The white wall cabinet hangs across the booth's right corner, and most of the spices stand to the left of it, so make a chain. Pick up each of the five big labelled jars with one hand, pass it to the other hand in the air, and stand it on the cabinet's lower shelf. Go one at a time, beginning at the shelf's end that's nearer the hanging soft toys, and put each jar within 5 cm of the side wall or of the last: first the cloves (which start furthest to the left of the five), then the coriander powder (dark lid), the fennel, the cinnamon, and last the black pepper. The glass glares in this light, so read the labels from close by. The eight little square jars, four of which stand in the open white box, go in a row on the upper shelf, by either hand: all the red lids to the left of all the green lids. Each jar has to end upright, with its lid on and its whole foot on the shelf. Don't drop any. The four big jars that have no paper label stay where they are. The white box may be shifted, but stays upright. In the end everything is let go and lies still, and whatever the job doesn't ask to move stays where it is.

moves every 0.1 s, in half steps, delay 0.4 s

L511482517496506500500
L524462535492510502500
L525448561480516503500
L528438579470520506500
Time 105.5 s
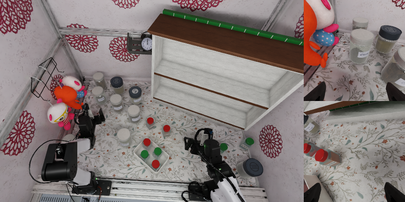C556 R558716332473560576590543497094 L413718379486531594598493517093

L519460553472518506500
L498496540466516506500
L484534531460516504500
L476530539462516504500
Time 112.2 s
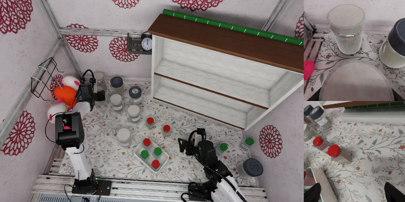C556 R548714332462553576590539518094 L411724419501562578600500499080

R469472514528486494500 L539370486510526499490
R469472512528486494500 L545366483510530499490
R467468512528486496500 L549366479510532501490
R477472511524490497500 L541390480508528502490
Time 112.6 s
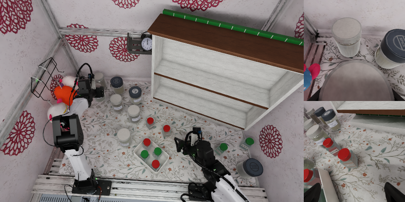C556 R543711334457546578589534530094 L412711419504562579600499496080

R475472511524490499500 L546396471508530502490
R468472508524486499500 L552398465506532500490
R460472508526482499500 L558386463508536500490
R468474506522486499500 L550394467510532499490
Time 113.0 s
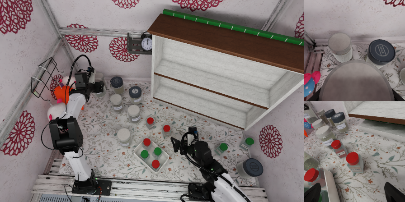C556 R538709335452540578587530539094 L417697419513560579599499485080

R468472508524486501500 L558396459512536501490
R464470508526484501500 L565404448510538501490
R461470510528484500500 L573406444508542502490
R451448515534482502500 L581406437510546499490
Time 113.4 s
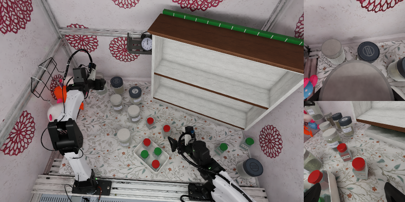C556 R534707336448536578585525545094 L422689417521561576597498475080

R447430521538482506500 L584408429512548499490
R447420523540482508500 L578420428512546497490
R447418523540482508500 L580442425508544498490
R445418521543482510500 L582460423506546498490
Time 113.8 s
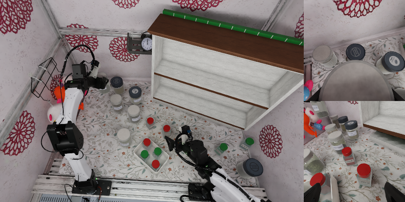C556 R529706338444531577583520553094 L430682413533561572592498460080

R447432519540482508500 L582476421502546496490
R443442523538484506500 L585482417502548496490
R439440527538484506500 L585484417504548496490
R439436527539484508500 L580480421506544496490
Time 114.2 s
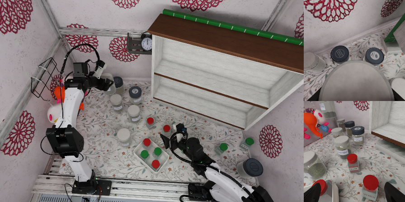C556 R522703341438523575578514561094 L441678405545562565583497444080

R449446525532488506500 L580476421510546493490
R455460523526490507500 L580476419510546493490
R461470520520492505500 L576478422510544493490
R473472514516494505500 L578484420510546493490
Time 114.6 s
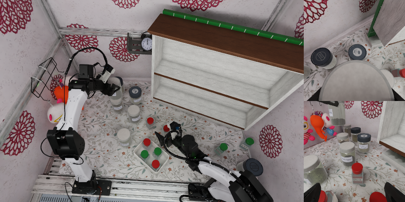C556 R514702346433517572574506567094 L453680397557563553571495429080

R484466505514496505500 L578488420508546492490
R488462501514496505500 L574488422508544492490
R490466501512496505500 L576492422508544492490
R490468499512496505500 L576494420508546492490
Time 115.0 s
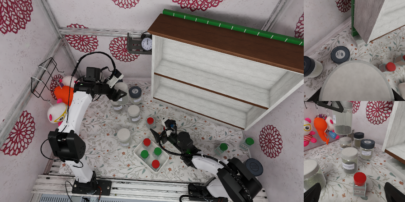C556 R509703350431513571572502569094 L465681388567562541554496416080

R490470499510496505500 L572494420507544490490
R492474498508498504500 L570496422505544490490
R494484500506498502500 L564500426503540490490
R498492500 L556498435503538490490
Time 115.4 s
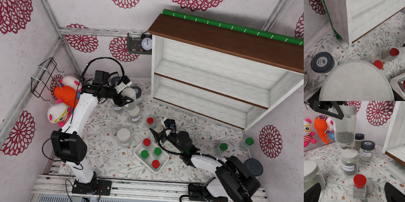C556 R509701350430510571572501570094 L477685380573562527538496407080

L549500441501534490490
L533498454499526490490
L528498458499522490490
L526498460499520490490
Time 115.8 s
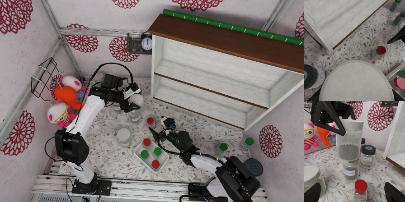C556 R508698350429507571571500571094 L485687373577562517523497403080

L526498460499520490490
L526494464499520490490
L524490469501518490490
L522490469501518490490
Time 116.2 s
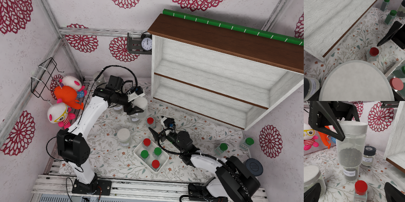C556 R508698350429507570571500571094 L490687369578561512515499401080

L522490471499518490490
L520490471499516490490
L515490475499514490490
L511490477497512490490
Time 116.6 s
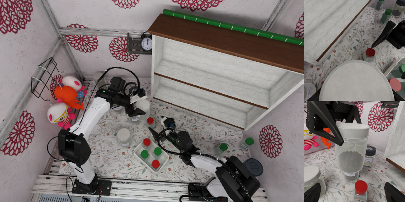C556 R508698350429507570571500571094 L493688367579561508510500401080

L509490481497510490490
L507490482497510490490
L507490482497510490490
L507490482497510490490
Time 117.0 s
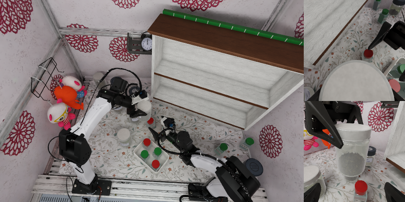C556 R508698350429507570571499571094 L494688366579561507507501400080

L507492484498508492490
L503494486498506494490
L501498490
L500500492
L498498496
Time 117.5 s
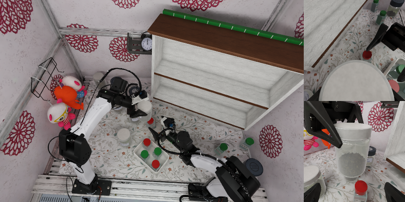C556 R508698350429507570571499571094 L495687365581558504505501400080

L498496498
L498496498
L498496498
L498496498
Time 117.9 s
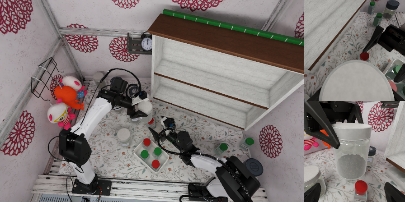C556 R508698350429507570571500571094 L495687363582557502503499400080

L498496498
L500496498
L500496500
L498496500
L498496500
R493500510500504502500 L498496500
R483500523500506502500
R464502540
R453510549
R456512545
R466514538
R474514534500504500500
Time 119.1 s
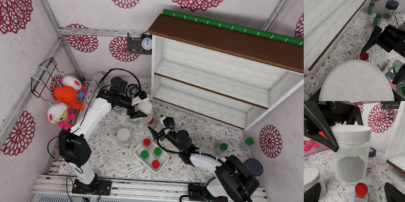C556 R505697352429507570571499571094 L495686363582557502503500400080

R478516531498504498500
R479514527
R483516521
R485522517
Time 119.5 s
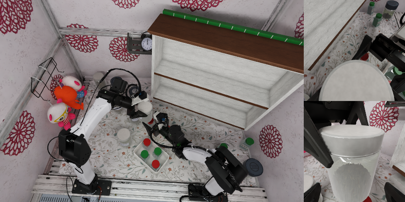C556 R498698358429508570571499571094 L495686363582557502503500400080

R487522515496502498500
R487518515
R487516515498500500500
R487518511
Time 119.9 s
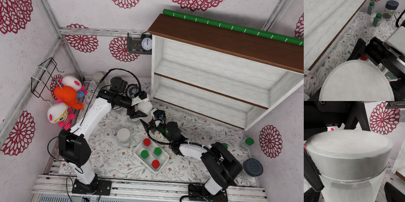C556 R495697362429506570571499571094 L495686363582557502503500400080

R490522507
R494520504
R496518502
R496518502
